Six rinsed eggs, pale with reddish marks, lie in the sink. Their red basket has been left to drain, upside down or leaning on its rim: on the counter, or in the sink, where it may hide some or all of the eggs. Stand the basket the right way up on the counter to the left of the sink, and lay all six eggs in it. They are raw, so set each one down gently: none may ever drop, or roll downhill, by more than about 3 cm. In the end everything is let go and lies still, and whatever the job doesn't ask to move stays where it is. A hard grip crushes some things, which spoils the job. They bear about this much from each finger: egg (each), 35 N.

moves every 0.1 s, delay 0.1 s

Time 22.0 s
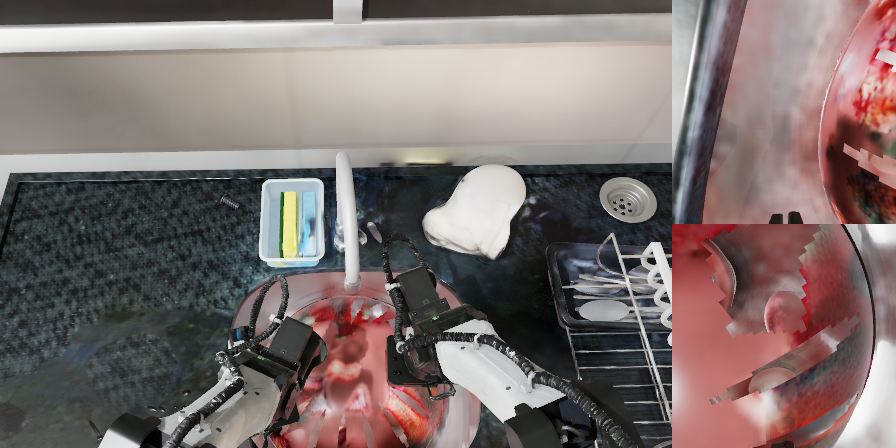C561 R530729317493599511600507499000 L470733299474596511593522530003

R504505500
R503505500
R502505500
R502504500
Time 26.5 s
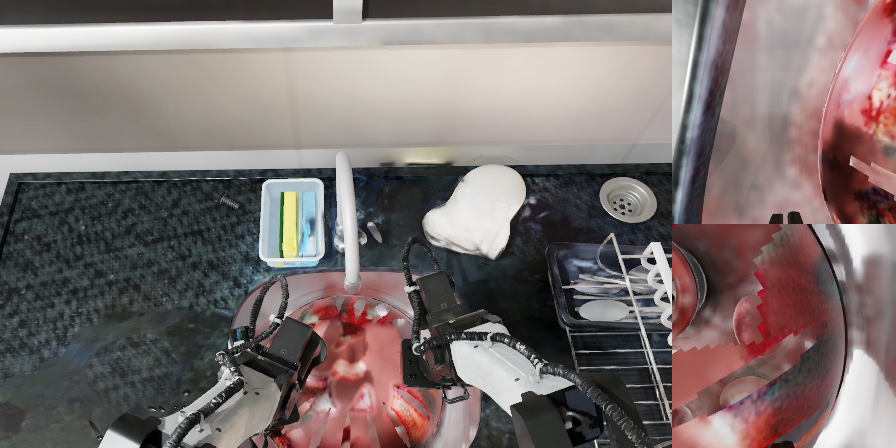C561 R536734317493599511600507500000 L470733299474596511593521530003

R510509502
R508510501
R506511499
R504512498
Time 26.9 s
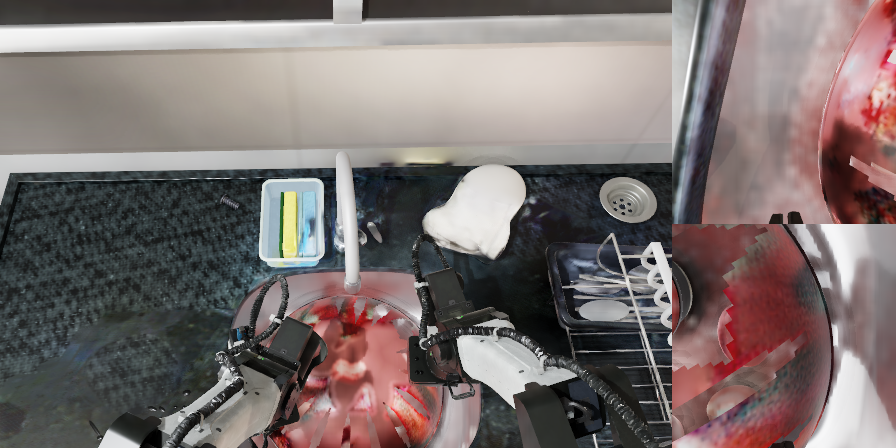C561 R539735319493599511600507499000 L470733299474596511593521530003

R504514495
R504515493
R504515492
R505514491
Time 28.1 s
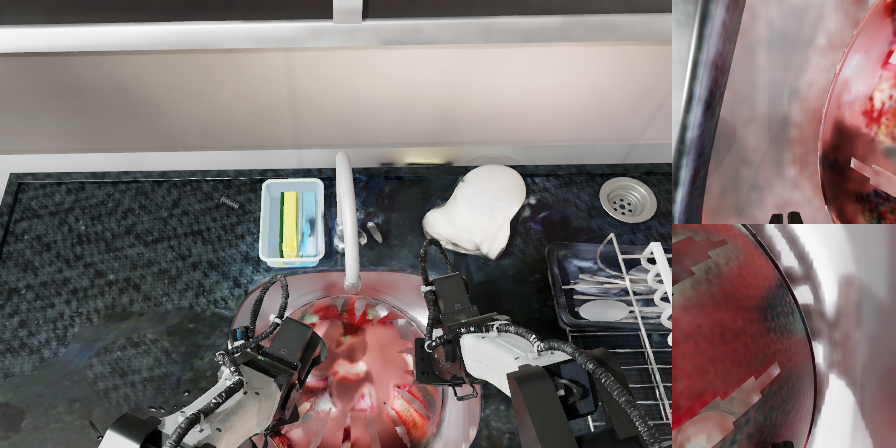C561 R542742320495599513600506498000 L470733299474596511593521530003

R497508491
R497508491
R497508491
R497508491
R497508491
R498505492498498499500
R498502494498497497500
R499500495498496494500
R499498496498495491500
R498498497498494488500
R499500495497493486500
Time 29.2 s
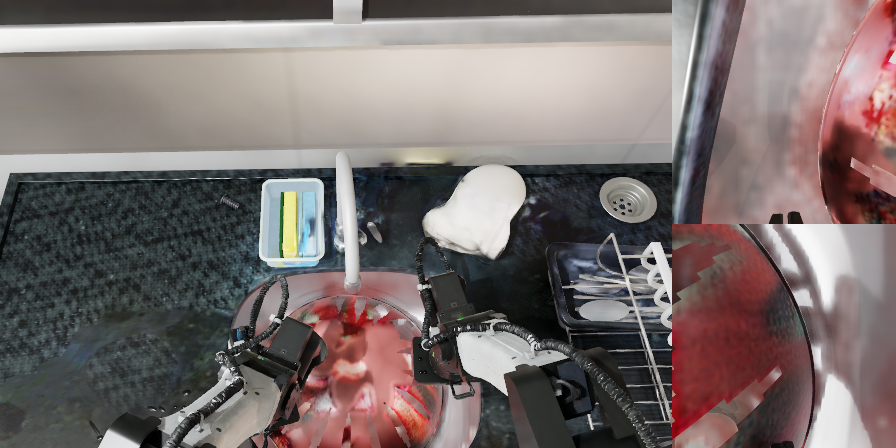C561 R541741321498599513600502500000 L470733299474596511593521530003

R499503493497495489500
R499505492497496492500
R498507491497497495500
R496508491497498496500
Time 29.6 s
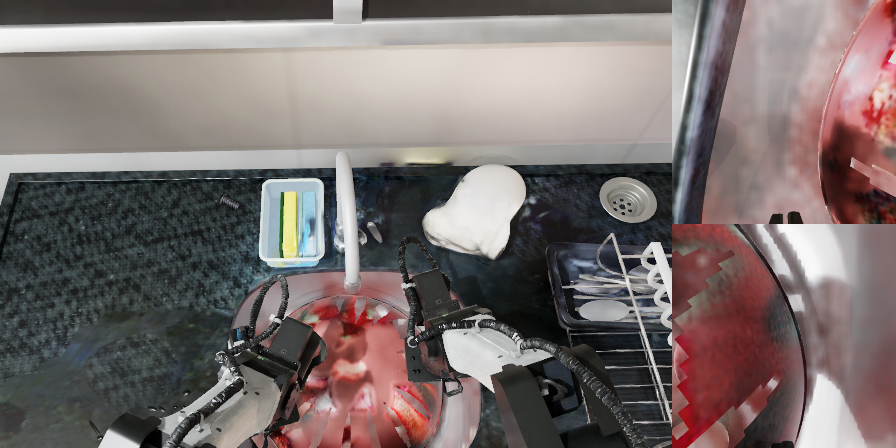C561 R541741322506599513600493504000 L470733299474596511593521530003

R495508491497498497500
R495508491498498498500
R495509492
R496510492
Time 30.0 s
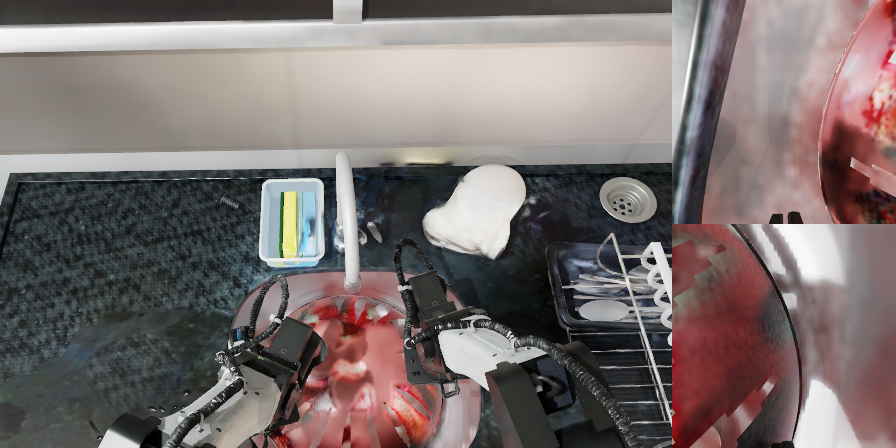C561 R542742321509599513599490505000 L470733299474596511593521530003

R497511491497499500500
R497511491
R496509492
R496508492
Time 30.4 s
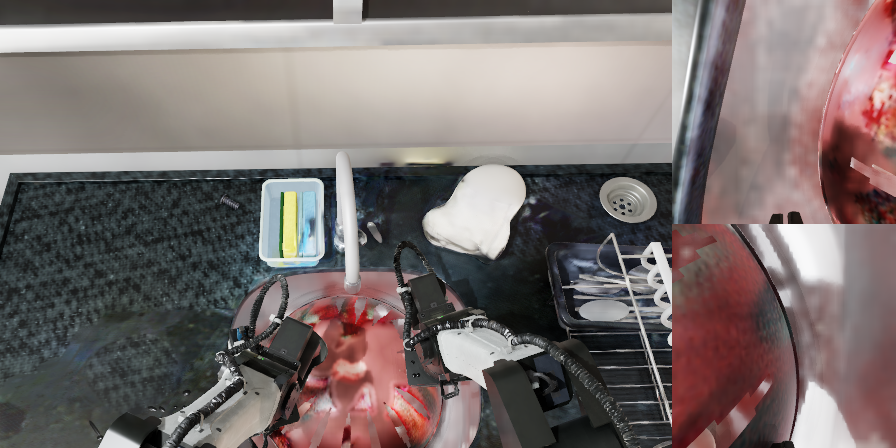C561 R542743321511599512599489505000 L470733299474596511593521530003

R496507493
R496507493
R496507493
R496507493
R496507493
R495506493
R495505493
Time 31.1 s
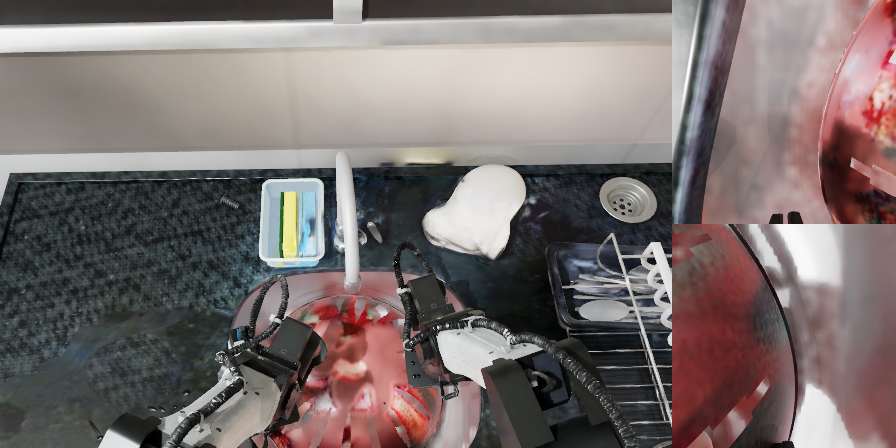C561 R543744321511599512599488505000 L470733299474596511593521530003

R495504494
R495503494
R495503494
R495504494
R495506494
R495507494498499501500
R495508494
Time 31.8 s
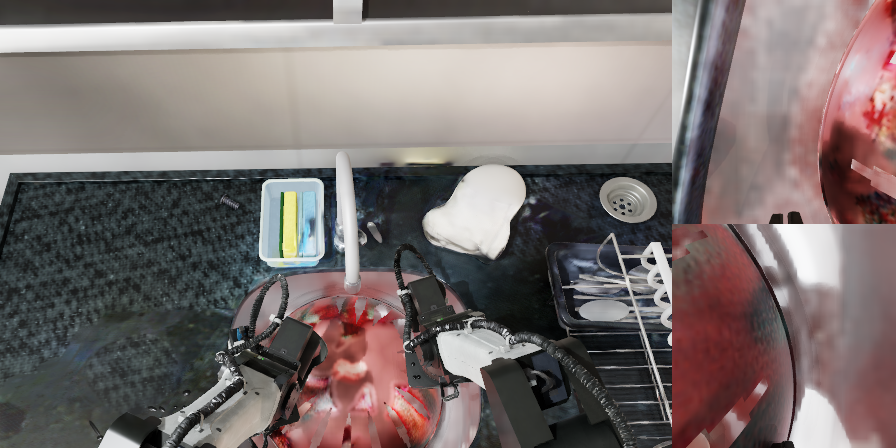C561 R543745321512599512599488505000 L470733299474596511593521530003

R495507494
R494506495499498501500
R494506495
R494507495499499500500
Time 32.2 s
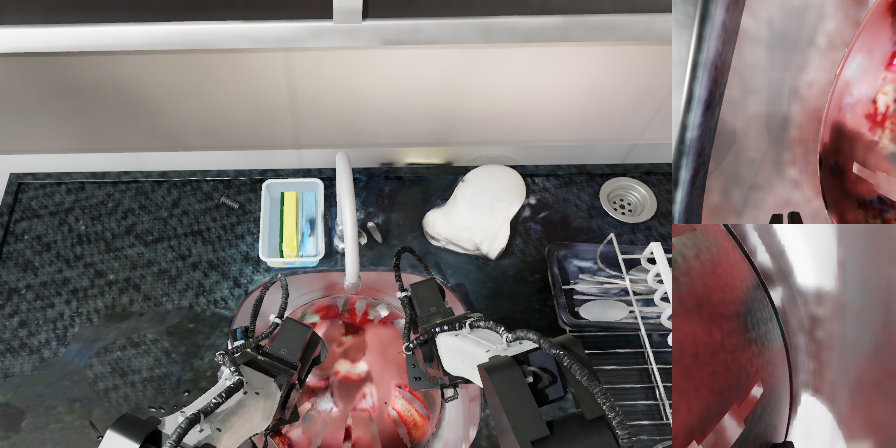C561 R543746320513599511599487505000 L470733299474596511593521530003

R494507496
R494506496
R494507496
R494509496499498500500
R494508496
R494508496
R494508496
R494508496
R494508496
R494508496
R494508496
R494508496
R497502496
R500495496
R501487496
R502478496
R498468496498498501500
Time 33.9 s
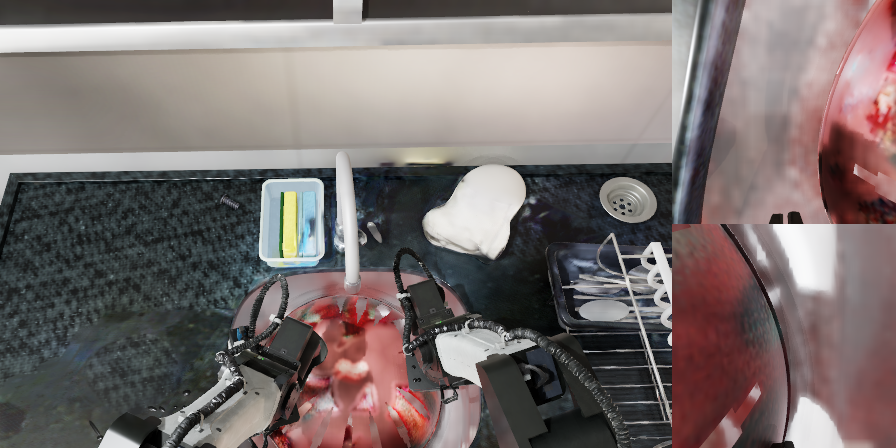C561 R544747320513598511599486505000 L470733299474596511593521530003

R494459497
R488450498499498503500
R484445501500499503500
R480445502501499504500
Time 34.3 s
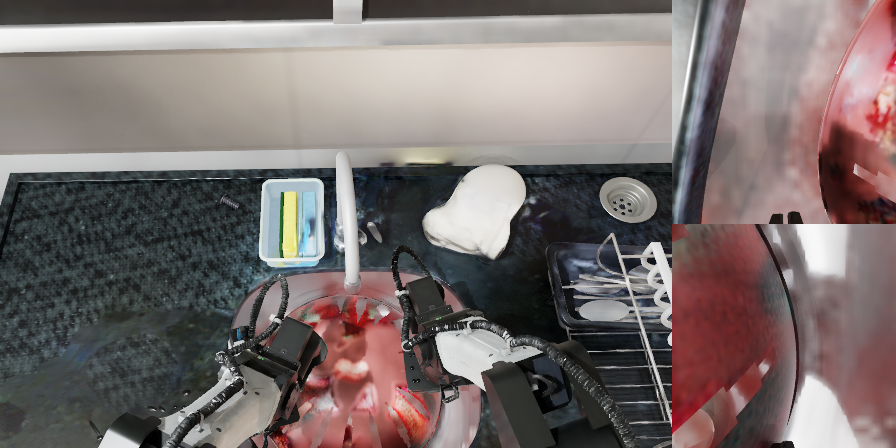C561 R542742318511599508599489508000 L470733299474596511593521530003

R477446501501500504500
R475452499501501504500
R475457498501502504500
R477465498501503504500
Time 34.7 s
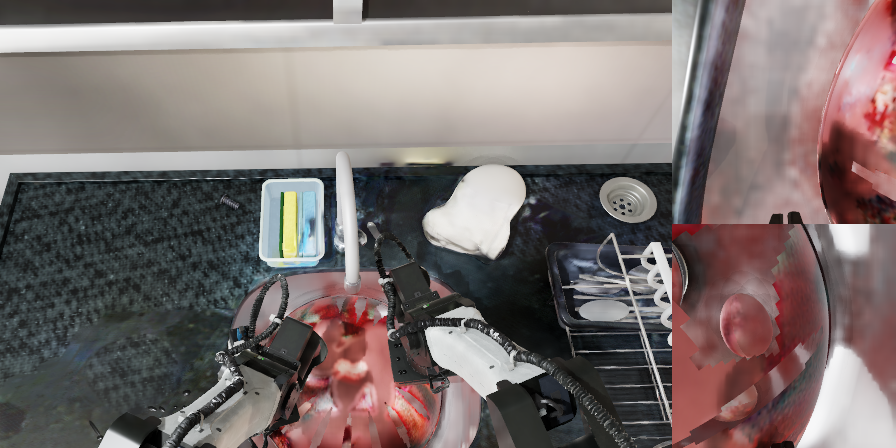C561 R534733318507600507599492510000 L470733299474596511593521530003

R478471499501503504500
R479475500502502504500
R480478500502502504500
R481480500502501504500
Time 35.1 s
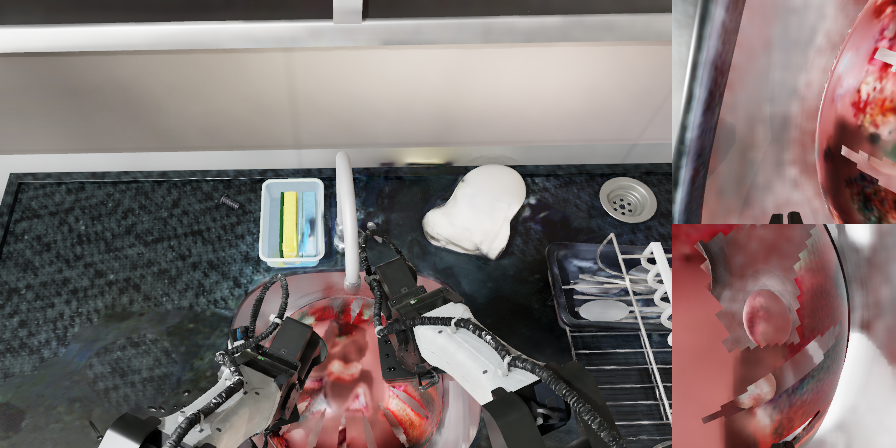C561 R531730318507600506599493508000 L470733299474596511593521530003

R481482500502501505500
R481484500501501505500
R479485500501500505500
R478485500501500505500
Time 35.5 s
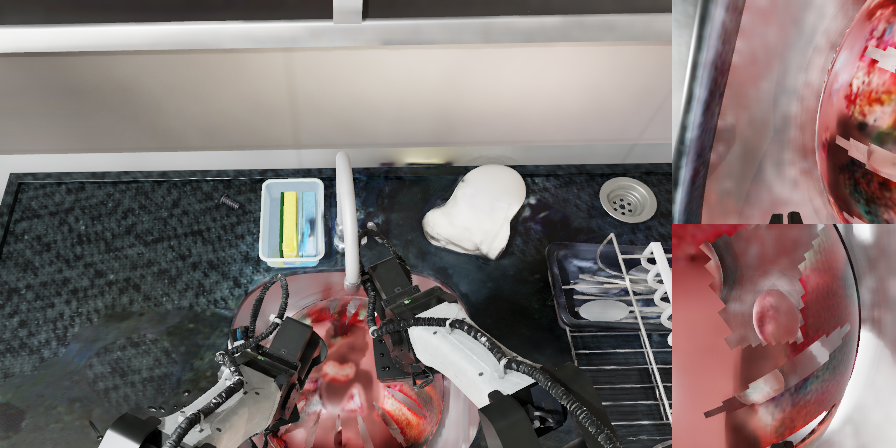C561 R529729318506600506600493507000 L470733299474596511593521530003

R481487500501500504500
R491489501
R496490502
R496490503
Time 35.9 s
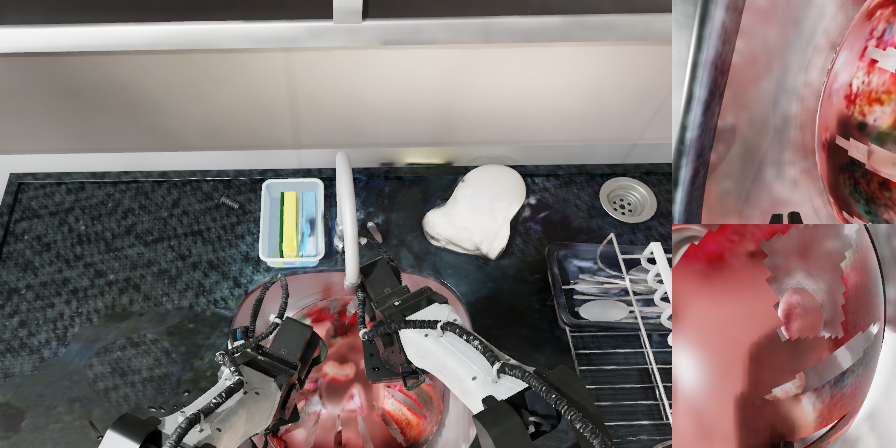C561 R524728317503600506600496509000 L470733299474596511593521530003

R496490503
R496490503
R498491503
R499491505
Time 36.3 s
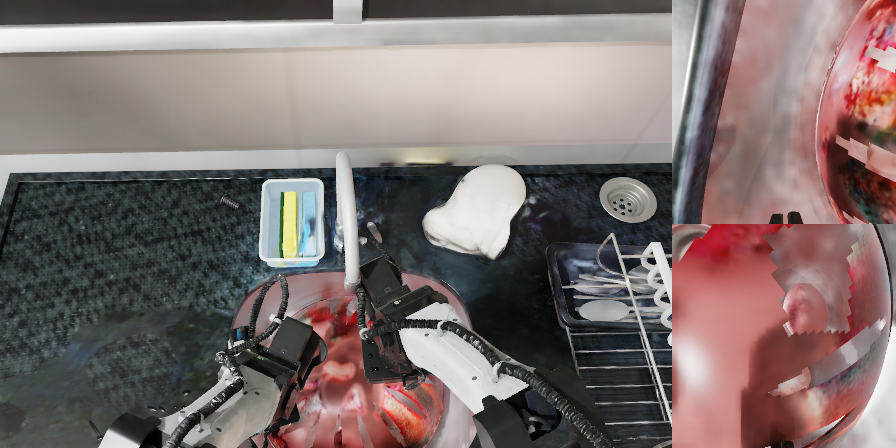C561 R524727317502600505600498507000 L470733299474596511593521530003

R498492506503499500500
R498493506503499500500
R498494505503499500500
R498495504503499500500
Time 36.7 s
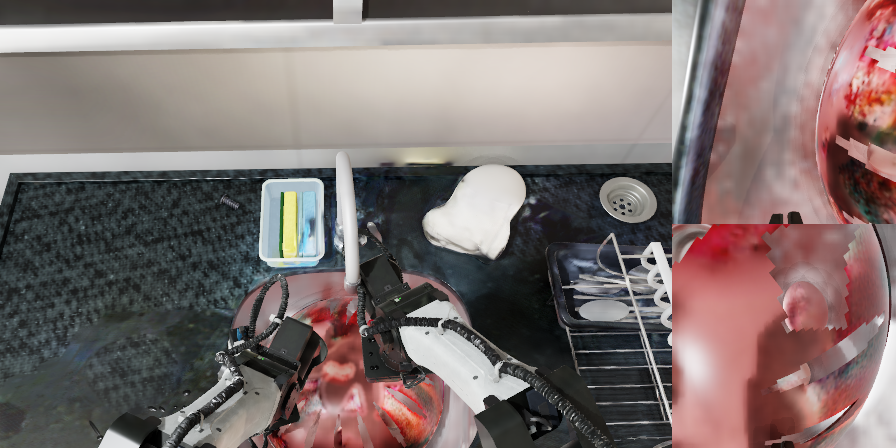C561 R524727317502600504600498507000 L470733299474596511593521530003

R498496503503499500500
R498496503
R509488500 L501501506500505500500
R519481497 L503503513500510499500
R526469495503499501500 L503507520500514498500
R532462493503500503500 L504510524500515498500
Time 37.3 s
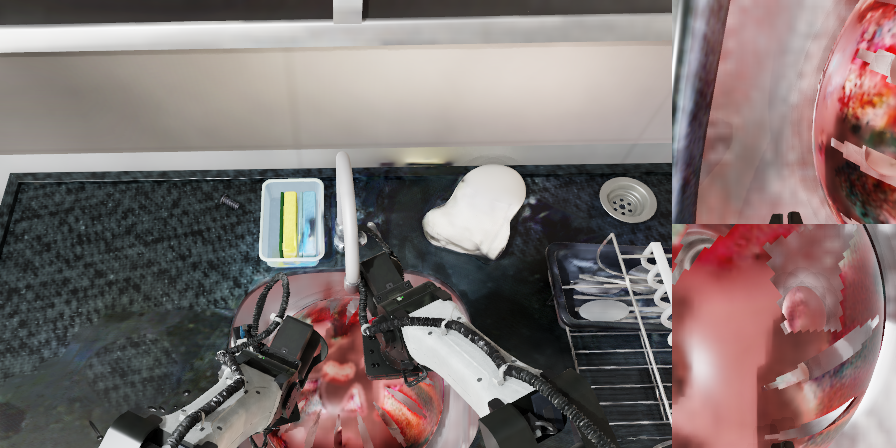C561 R524725318501600506600498507000 L470733300475596512594521527003

R533476487499500502500 L502509520500512498500
R538485480496501504500 L502509518500510498500
R538490476495501507500 L502509516500509498500
R532495476494501507500 L502508514500507498500
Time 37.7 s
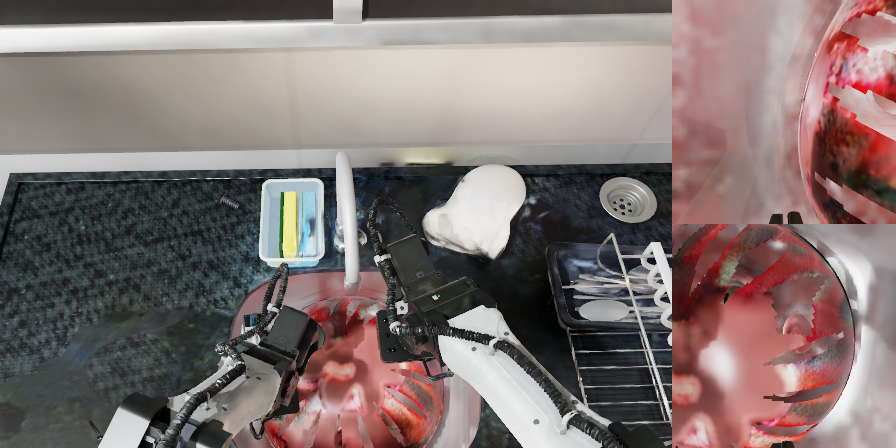C561 R528707321493598521599505510000 L471736306477596514597521515003

R528486480497500509500 L501509513500506498500
R526483482498500511500 L501509512500506498500
R525491481496500509500 L500508511500505498500
R526488481496500509500 L500508510500504498500
